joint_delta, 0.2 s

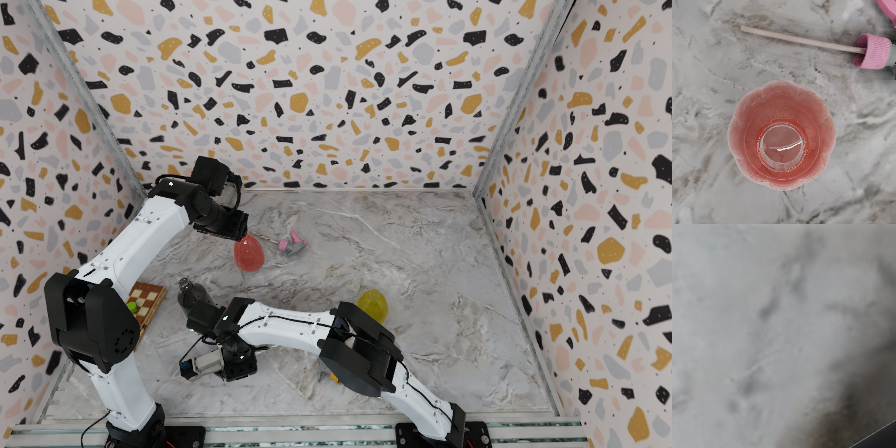R joints 69 131 106 -55 -10 -42, 146 156 26, -9 22 -97, 93 38 0, 21. L joints -16 107 102 -59 0 0, 430 176 194, 43 -12 -90, -28 -96 0, 60. Camera -129 -60 874, 65 -2 -76, -2 -100 1

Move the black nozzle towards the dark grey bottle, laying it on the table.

R498505499499494498496 L500500500500500500501
